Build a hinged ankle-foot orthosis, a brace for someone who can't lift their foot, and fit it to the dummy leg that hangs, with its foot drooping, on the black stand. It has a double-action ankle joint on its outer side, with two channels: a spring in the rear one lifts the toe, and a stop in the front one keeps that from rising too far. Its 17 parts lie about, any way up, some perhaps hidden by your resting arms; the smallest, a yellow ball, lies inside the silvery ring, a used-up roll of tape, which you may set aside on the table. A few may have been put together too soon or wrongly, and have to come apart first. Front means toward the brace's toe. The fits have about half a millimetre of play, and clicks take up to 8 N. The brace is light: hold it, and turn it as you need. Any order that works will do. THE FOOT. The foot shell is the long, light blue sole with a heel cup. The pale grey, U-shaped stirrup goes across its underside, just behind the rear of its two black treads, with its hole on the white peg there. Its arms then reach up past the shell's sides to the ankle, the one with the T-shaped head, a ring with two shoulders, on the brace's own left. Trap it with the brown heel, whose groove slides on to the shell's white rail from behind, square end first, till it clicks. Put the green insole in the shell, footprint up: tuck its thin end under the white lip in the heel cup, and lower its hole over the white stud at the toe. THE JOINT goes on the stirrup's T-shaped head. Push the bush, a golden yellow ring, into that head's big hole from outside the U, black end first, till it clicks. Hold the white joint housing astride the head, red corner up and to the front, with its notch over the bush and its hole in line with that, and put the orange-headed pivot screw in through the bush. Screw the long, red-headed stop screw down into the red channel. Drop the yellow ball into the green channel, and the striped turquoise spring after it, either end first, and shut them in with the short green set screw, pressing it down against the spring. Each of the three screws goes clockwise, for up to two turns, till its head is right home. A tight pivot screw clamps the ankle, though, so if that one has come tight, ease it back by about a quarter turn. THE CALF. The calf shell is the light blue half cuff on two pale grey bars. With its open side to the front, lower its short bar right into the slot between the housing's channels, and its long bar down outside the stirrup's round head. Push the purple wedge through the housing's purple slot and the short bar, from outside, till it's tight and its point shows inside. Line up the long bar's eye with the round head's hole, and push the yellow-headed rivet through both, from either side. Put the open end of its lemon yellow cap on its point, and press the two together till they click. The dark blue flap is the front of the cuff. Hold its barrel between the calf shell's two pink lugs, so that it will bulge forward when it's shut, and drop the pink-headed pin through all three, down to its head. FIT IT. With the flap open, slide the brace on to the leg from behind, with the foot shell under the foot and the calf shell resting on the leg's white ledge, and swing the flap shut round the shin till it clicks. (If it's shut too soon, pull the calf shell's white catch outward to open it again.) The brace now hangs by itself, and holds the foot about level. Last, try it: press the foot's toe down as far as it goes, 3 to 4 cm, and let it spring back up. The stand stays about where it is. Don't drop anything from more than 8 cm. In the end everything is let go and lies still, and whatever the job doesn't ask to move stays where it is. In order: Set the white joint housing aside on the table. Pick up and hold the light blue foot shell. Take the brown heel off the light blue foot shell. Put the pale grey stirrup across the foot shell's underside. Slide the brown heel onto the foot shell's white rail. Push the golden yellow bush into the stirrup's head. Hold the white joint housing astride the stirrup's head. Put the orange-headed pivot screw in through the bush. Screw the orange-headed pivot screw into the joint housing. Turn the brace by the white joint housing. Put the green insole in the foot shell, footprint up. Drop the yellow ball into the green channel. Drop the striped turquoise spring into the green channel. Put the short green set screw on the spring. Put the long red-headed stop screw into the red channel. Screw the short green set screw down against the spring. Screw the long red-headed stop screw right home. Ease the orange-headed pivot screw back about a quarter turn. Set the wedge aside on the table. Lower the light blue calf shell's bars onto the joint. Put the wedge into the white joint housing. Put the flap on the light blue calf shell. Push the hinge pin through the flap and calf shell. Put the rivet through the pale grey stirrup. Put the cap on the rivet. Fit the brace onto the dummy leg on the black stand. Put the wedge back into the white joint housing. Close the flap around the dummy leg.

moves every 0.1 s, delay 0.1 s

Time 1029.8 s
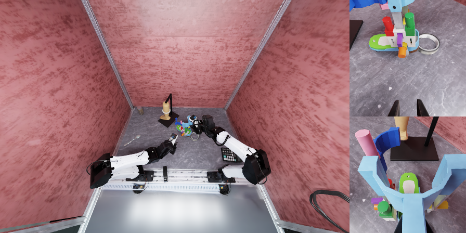C549 R534672373442557559565489575014 L504684339553551567580496440020

R481451516516493514490 L501498501
R481452513515492514490 L501498501
R481452511515492514490 L501498501
R481453511515492514490 L501498500
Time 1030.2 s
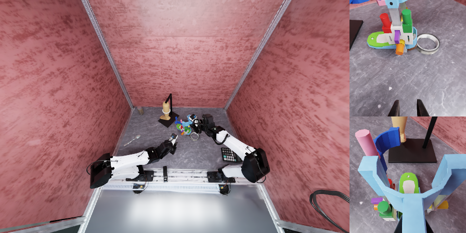C549 R534671374442556559565489575014 L504684339553551567580496440020

R481454511515493513490 L501498500
R482454511515493513490 L501498500
R483456510514493513490 L501498501
R485461509513494511490 L501498501
